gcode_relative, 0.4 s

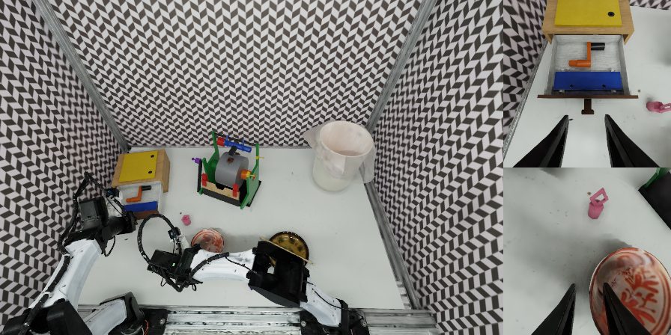R 196 148 50, 58 15 -80, 48 -85 19, 37. L 292 381 117, 64 11 -77, 17 -99 0, 50. Camera -103 -68 887, 63 2 -78, 1 -100 -1

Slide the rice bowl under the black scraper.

T1 G91 G1 X0.1 Y-0.3 Z-0.3 A0.0 B0.1 C0.3 S31.8
T2 G91 G1 X0.0 Y0.0 Z0.0 A0.0 B0.0 C0.0 S50.4
